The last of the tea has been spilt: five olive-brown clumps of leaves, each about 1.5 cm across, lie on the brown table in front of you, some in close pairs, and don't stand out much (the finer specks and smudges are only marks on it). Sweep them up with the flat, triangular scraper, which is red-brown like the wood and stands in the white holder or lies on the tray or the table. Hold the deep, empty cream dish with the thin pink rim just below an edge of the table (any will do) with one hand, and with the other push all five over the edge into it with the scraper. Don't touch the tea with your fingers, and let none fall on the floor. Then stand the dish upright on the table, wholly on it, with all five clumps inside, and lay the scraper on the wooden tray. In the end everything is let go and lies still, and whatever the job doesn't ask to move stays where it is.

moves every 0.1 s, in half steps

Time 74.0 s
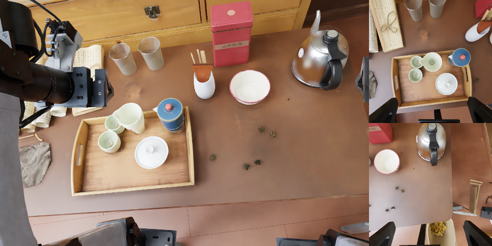C562 R573602315505587549600498493092 L435603324504589546600498494092

R481510519505486508460
R461520537509474515460
R440532560516458525460
R425534577524446530466
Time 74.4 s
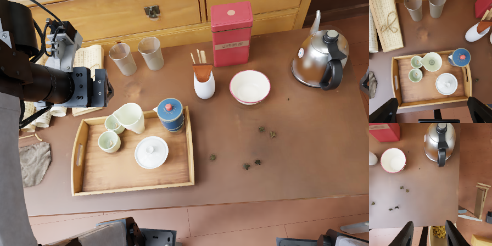C562 R569607318495587549600505501036 L435603324504589546600498494092

R412532590530438534476
R405528594532434536492
R403522596535434538500
R401520594535434538500
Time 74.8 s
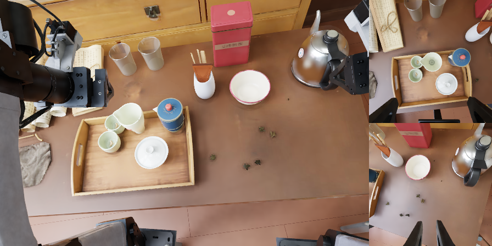C562 R558615330468580551594520528020 L435603324504589546600498494092

R400518589537432539500
R400516587537432541500
R400518583537432541500
R398520579537432543500
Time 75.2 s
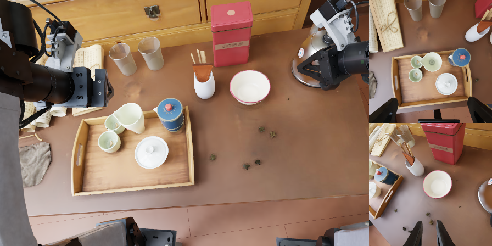C562 R546623343441567545577530556020 L435603324504589546600498494092

R397520577537432543500
R395514577539434545500
R394508579541436545500
R395506575543438545500
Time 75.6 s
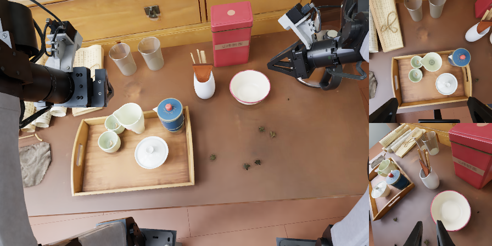C562 R532633356419551530551535578020 L435603324504589546600498494092

R397512565539442543500
R400520557533446540500
R405526548528452538500
R407532540522458538500
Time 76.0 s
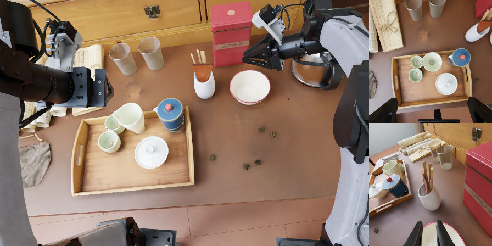C562 R520640368409537517528527592020 L435603324504589546600498494092

R416532524512464535500
R425530517508468533500
R450510503502476526500
R473494488497484522500
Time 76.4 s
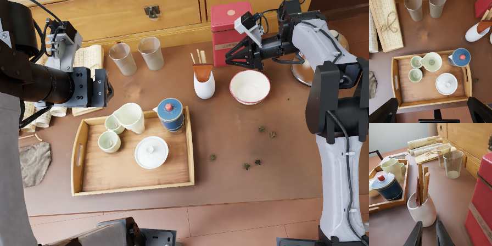C562 R508648375404528505510519598020 L435603324504589546600498494092

R488482477491492517500
R491480479489494515500
R493484482489496515500
R493484482489496515500
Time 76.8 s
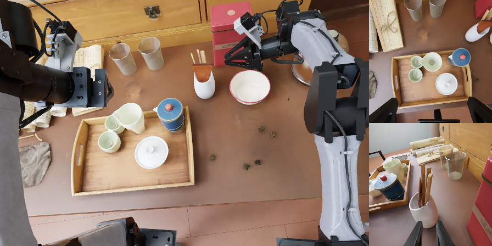C562 R508648374404527503509519598020 L435603324504589546600498494092

R493484483491496515500
R493484483491496513500
R493484483491496513500
R493484483491496513500
R493484483491496513500
R493484483491496513500
R493484483491496513500
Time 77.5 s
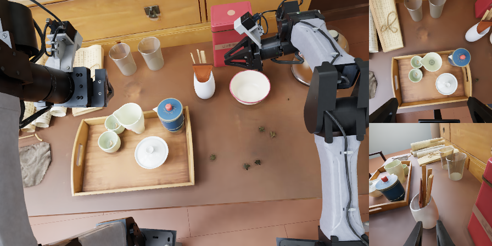C562 R507647374403525503508520598020 L435603324504589546600498494092

R493486485491496511500
R495490490493498510500
R496494494496498506500
R496498496
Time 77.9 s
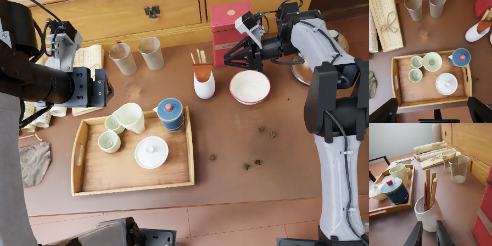C562 R507646373402522501506522597020 L435603324504589546600498494092

R498500496
R498500498
hold
hold
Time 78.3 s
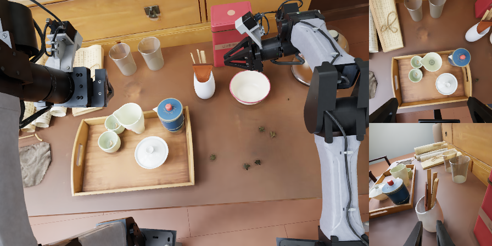C562 R507646372402522501506522597020 L435603324504589546600498494092

hold
R478506495500496506500
R465512490501494508500
R462516491502494506500
R460510495504496504500
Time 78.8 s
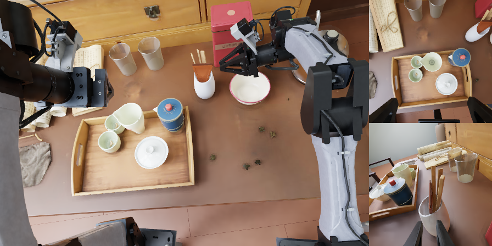C562 R504649370402520498503526597020 L435603324504589546600498494092

R466492506508500505500
R469488508508502503500
R477468510512502503500
R479450515518502503500
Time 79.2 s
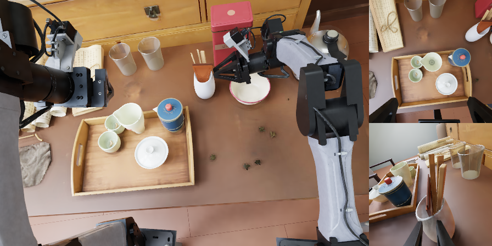C562 R499655369402519496502530595020 L435603324504589546600498494092

R481446515518502501500
R481452511516502501500
R477458508514500501500
R478464507512500501500
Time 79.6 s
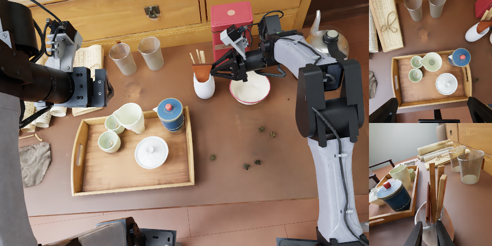C562 R496653370402518497502528596020 L435603324504589546600498494092

R482464507512502501500
R487466507512502499500
R490464505512502499500
R491462507514502499500
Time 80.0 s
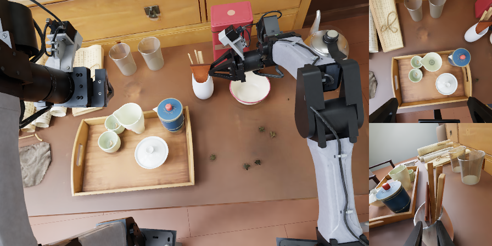C562 R495653370402517497502529596020 L435603324504589546600498494092

R491462507514502499500
R492462505514500499500
R492462505514500499500
R494462506514500499500
R494462506514500499500
R492462505514500499500
R492462505514500499500
R492462505514500499500
R494462506514500499500
R494462506514500499500
R494462506514500499500
R492462505514500499500
R492462505514500499500
R494462506514500499500
R494462506514500499500
R492462505514500499500
R494462506514500499500
R492462505514500499500
R494462506514500499500
R492462505514500499500
R492462505514500499500
R494462506514500499500
R493450508520502499500
R491440511526500500500
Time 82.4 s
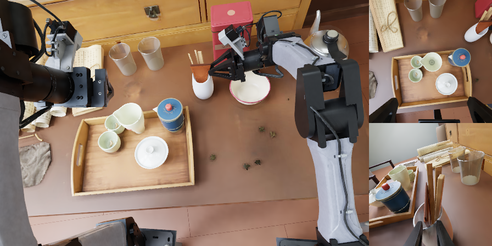C562 R495653370402517497502528596020 L435603324504589546600498494092

R493432512528502500500
R491426513530502502500
R489430511528500502500
R486442505522500499500
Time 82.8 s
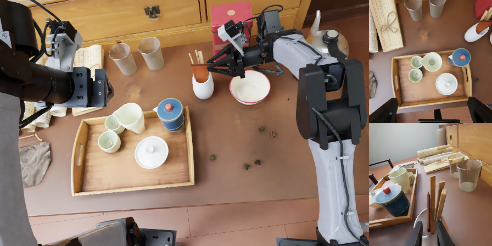C562 R495649371401517498502522597020 L435603324504589546600498494092

R484456503516500499500
R484460501514500499500
R488458503514500499500
R494460506514502499500
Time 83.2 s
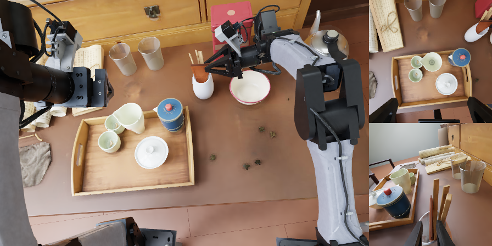C562 R493649370401517497500522598020 L435603324504589546600498494092

R498466506512502499500
R500472506510502501500
R500478506508502501500
R502484506506502500500
R502490504504502500500
R502494504502500500500
R502494504
R502494504
R502494506
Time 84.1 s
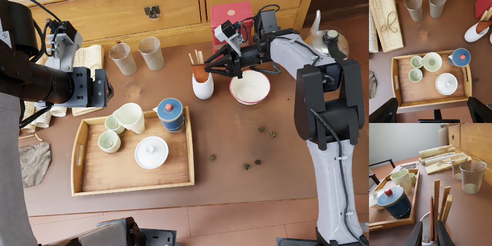C562 R493648370401517496500523597020 L435603324504589546600498494092

R502496506
R502496506
R501496508
R501496508
R501496508
R502496506
R502498506
R502498506
R502498506
R502498506
R502498506
R502498506
R502498506
R502498506
R502498506
R502498506
R502498506
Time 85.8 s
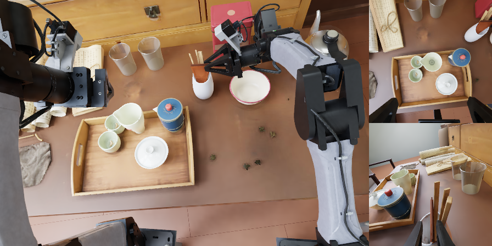C562 R493647370401516496500522598020 L435603324504589546600498494092

R502500504
hold
R500506502
R500506502
R500506502
R502510502
R504516502498500498500
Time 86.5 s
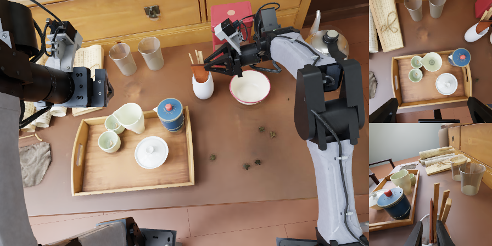C562 R493647370401516496500521598020 L435603324504589546600498494092

R504516502
R502514500
R500512498
R500510498
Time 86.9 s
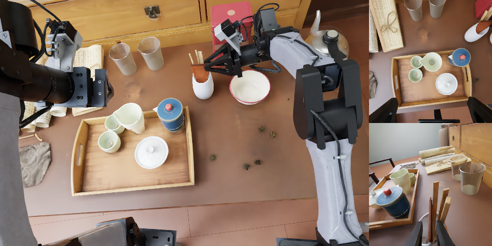C562 R493648370401517496499520598020 L435603324504589546600498494092

R502510500
R502510500
R502510500
R500510498
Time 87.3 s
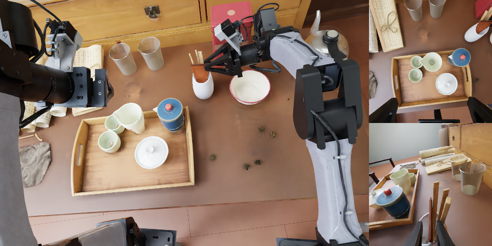C562 R493648370401517496499520598020 L435603324504589546600498494092

R500510498
R500510500
R500510500
R500510500
R500508500
R500508500
R502508500
R502508500
R500508500
R500508500
R500508500
R500508500
R500508500
R500508500
R502508500
R502508500
R502508500
R500508500498500500480 L500500500500500500460
R500508500498500500480 L500500500500500500460
R500508500498500500494 L500500500500500500468
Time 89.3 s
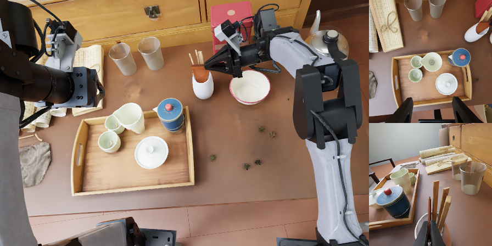C562 R493648370401517496499521598005 L435603324504589546600498494050

R500506500 L500500500500500500487
R500506500 L500500500500500500494
R500506500
R500506500
R500506500
R500506500
R500506500
R500506500
R500506500
R502464498508502497496
R504424496516502495496
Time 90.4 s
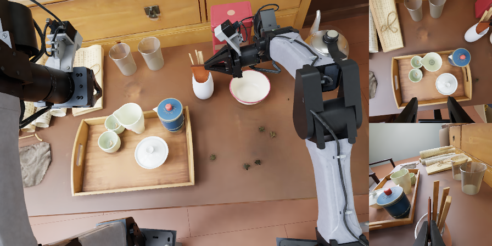C562 R493648370401516495499521598005 L435603324504589546600498494040

R506402496524504496496
R506382494532504496496
R505358484542506495496
R506348472547508493496
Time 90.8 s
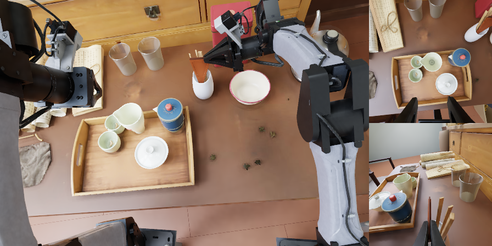C562 R493639369401517497499515599005 L435603324504589546600498494040

R503352458551512493496
R499358454559514492496
R496386448571518489496
R490406445583520488496
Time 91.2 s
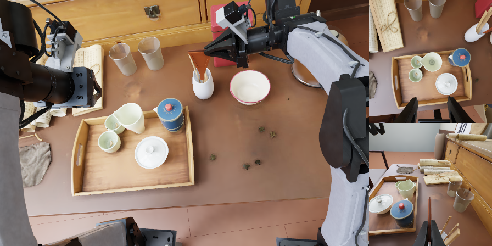C562 R494622359402520506504491600005 L435603324504589546600498494040

R482434439587522486496
R480444445593522484496
R481452453597524483496
R485452457600526481496
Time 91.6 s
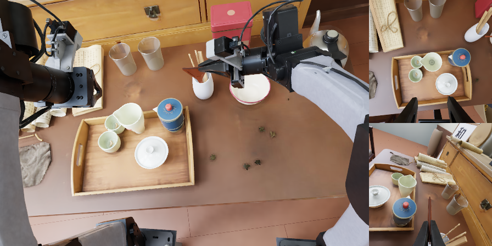C562 R490621346405524517507461592005 L435603324504589546600498494040

R487460461598526477496 L524508508496508498500
R488466463598526475496 L547514515490516493500
R492478469596526470496 L582526530485530489500
R494488472592528468496 L608532537479538485500
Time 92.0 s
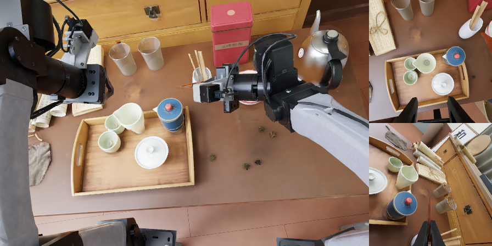C562 R487624336409529529503434575005 L440606326508590542599498487040

R496498476588530466496 L626532539477542480500
R497500478587530464496 L632530533477544478500
R499502482587530464496 L630532527475542478500
R501498486587530464496 L629532523473542478500
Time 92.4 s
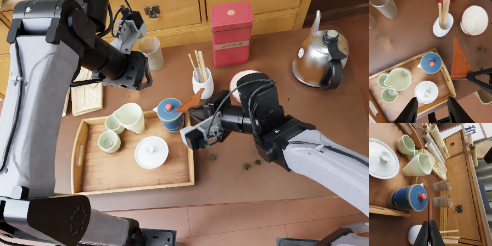C562 R482636325418538543487414550005 L462613336524593527592486463040

R503496488587530466496 L621538516475538480500
R503492488586530468496 L616544510477538480500
R505480490586530472496 L596546498481532485500
R504468494588532476496 L584540500487526485500
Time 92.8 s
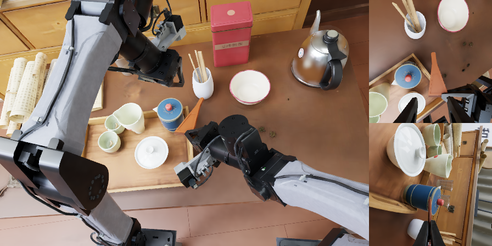C562 R479648316427542555466409524005 L478622339533594511584476451040

R511448513571530489496 L556522502493516487500
R518438529552528502496 L536508500497510490500
R524432538537524511496 L522504497497508492500
R522438534529520514496 L516502497496506494500
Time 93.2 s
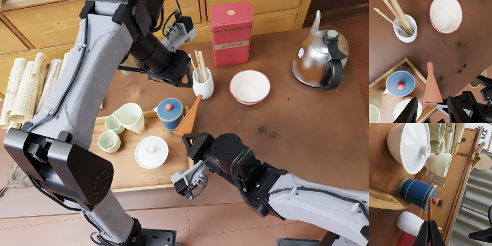C562 R478647315432536564460409508005 L482624339535593509582474449040

R520446525523518514496 L516502497496506494500
R519452521519516513496 L516502495496506494500
R519454519517516511496 L516504495496506494500
R519456519517516511496 L516504497496506494500
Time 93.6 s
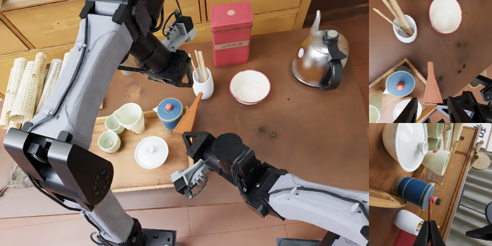C562 R478646316433534565460409507005 L482623339536593509582474449040

R519456519517516513496 L514504495496506496500
R517456517517514513496 L514504495496506496500
R517456517517514513496 L514504495496506496500
R517456517517514513496 L514504495496506496500
R517456517517514513496 L514504495496506496500
R517456517515514513496 L514504495496506496500
R517458517515514513496 L512504495496506496500
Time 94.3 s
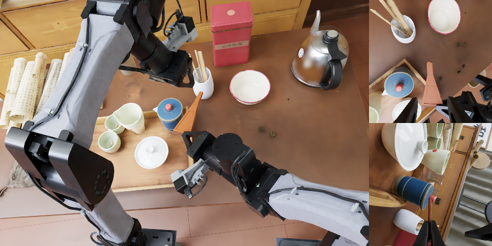C562 R478646316433534566460409507005 L483624339537593508581473448040

R517458517515514513496 L510502497498504496500
R517458517515514513496 L506498496
R517458517515514513496 L504498498
R517458517515514513496
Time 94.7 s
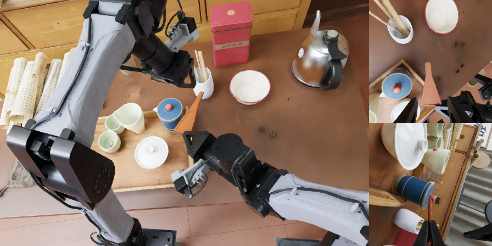C562 R479646316434534567460408507005 L483624339538592507580471447040

R515458515515512511496
R511458515513510511496
R505458510511506511496
R503462508511504511496
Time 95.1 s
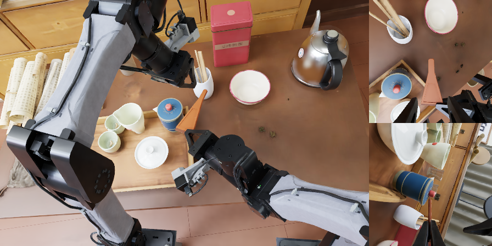C562 R480645317436532569461408506005 L483624339538592507580471447040

R504462506509504511496
R504464506509504511496
R504466506509504509496
R502466504509502509496
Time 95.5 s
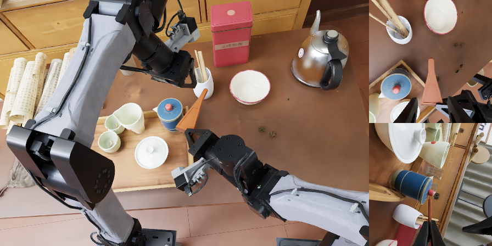C562 R480645317436531570461408506005 L484624339538592507580471447040

R502466504509502509496
R502466504509502509496
R502466504509502509496 L510524507498498498500
R502466504509502509496 L519550513498496496500
R502466504509502509496 L527572516496496494500
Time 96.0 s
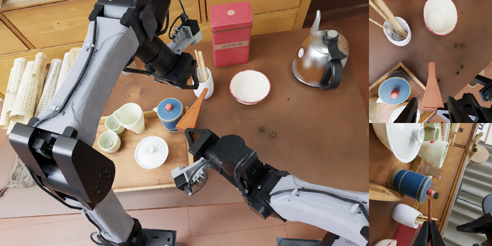C562 R480644318436530571462407505005 L485628339539592506579470446040

R502470504507502509496 L529572516496496494500
R502480502506502506496 L523550520499494492500
R502492502 L521544517500494494500
L517542513498494496500
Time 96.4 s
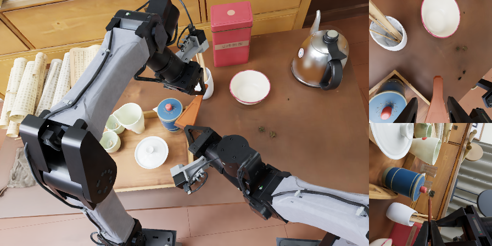C562 R480641318435526572465406502005 L489636341541591506578468446040

L516540507498494498500
L514536507498494500500
L510532507496494500500
L508530505496492502500
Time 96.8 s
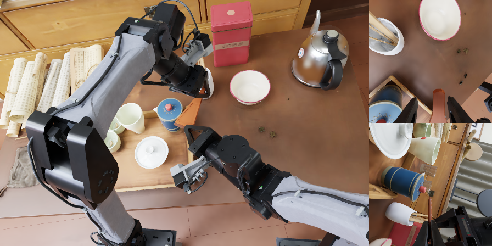C562 R480641318435525572466406502005 L491640342542590506577468446040

L506530504496492502500
L504530500494494502500
L502522498494496502500
L498516494494498502500
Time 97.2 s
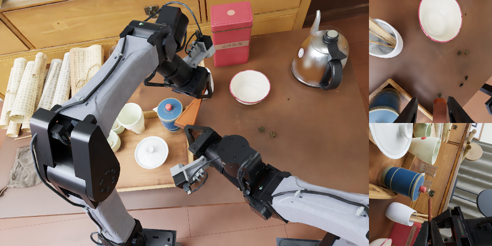C562 R480641318435525572466406502005 L492642342543590507577467446040

L497514492494498502500
L496512494494498502500
L496512494494496502500
L496512494494496502500
L496512494494496502500
L496512494494496502500
L496512494494496502500
L496512494496498502500
L498510496
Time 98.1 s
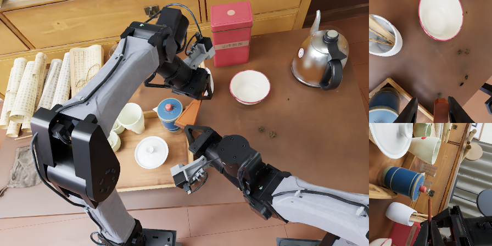C562 R480641318436525572466406502005 L492643341542591505578467446040

L498506498
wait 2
L494490496500498506500
L491478491501498512500
L491468491503498514500
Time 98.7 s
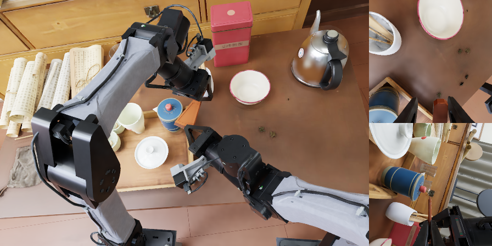C562 R480641318436525572466406502005 L492643341541591505578468446040

L490458497507498517500
L494464504507498511500
L496476506508500507500
L496488506506500502500
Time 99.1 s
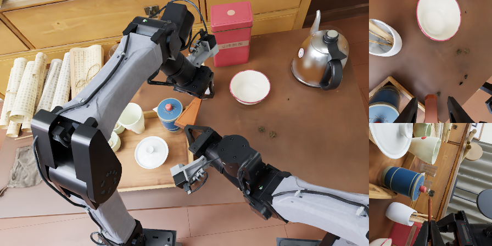C562 R480641318436525572466406502005 L493640341539592507578471445040

L496488506
L494488504
L494488502
L494490502
L494490502
L494488504
L494488502
L494488502
L494490502
L494490502
L494490502
L494490502
L494490504
L494490502
L494490502
L494490502
L496490502
L496488502
L496488502
L496488502
L496488502
L496488502
L498488502
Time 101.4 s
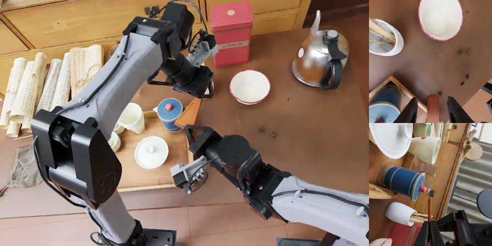C562 R480641318436525572466406502005 L493640341538592507579472445040

L500488502
L500490502
L500492500
L500490500
L500496500500500500460
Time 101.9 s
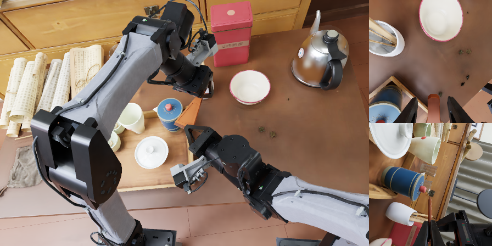C562 R480641318436525572466406502005 L493640342538592508579472445029

L500500500500500500460
L500500500500500500484
L500500500500500500487
L500500500500500500487
L500500500500500500487
R500500500500498500530
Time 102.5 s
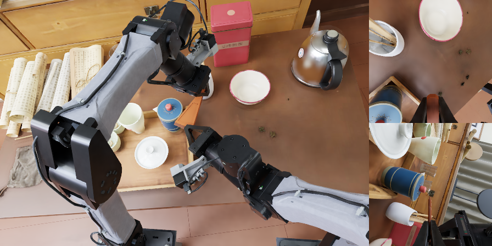C562 R480641318436525572466406502009 L493640342538592508579472445015

R500500500500498500530
R498500500500498500520
R496500496
R496500496
R496500496
R518498477494498498500
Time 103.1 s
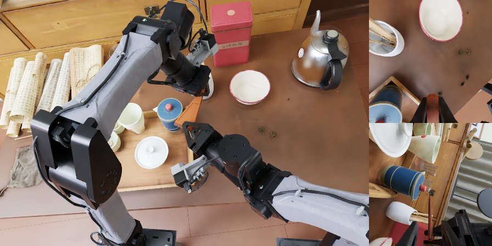C562 R481641318436525572466406503033 L493640342538592508579472445015

R537496458490500495500
R561486462478508497500
R574482475464516498500
R576514501444524492500
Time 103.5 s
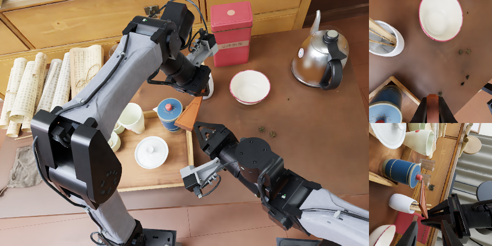C562 R490634315439527575470405509033 L493640342538592508579472445015

R569540515429526487500
R565550522423530487500 L482488501504496500490
R567554517419530488500 L466478504510494499490
R567556513416530490500 L448464504516490499490
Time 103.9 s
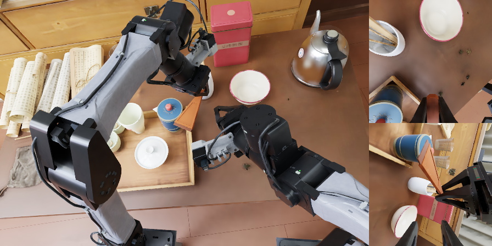C562 R502634323456549575474413542033 L492639341538592509579473445015

R568556509416528492500 L432454503520488499490
R566552506416528494500 L429452509522488499490
R564550504416528498500 L433460512522490499490
R562558508416528498500 L455480509516496499490
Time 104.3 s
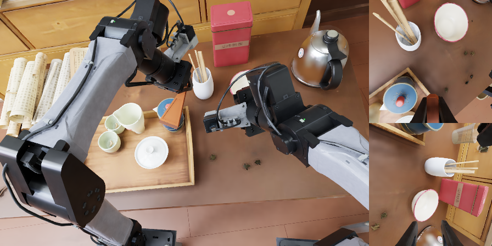C562 R513637331470570564483429569033 L483631342537591519583477449015

R561564512418530500500 L473494508510498501490
R551578515424526501500 L487500509508502501490
R545584517430522503500 L491500509508502501490
R533586522446514500500 L493500508506500500490
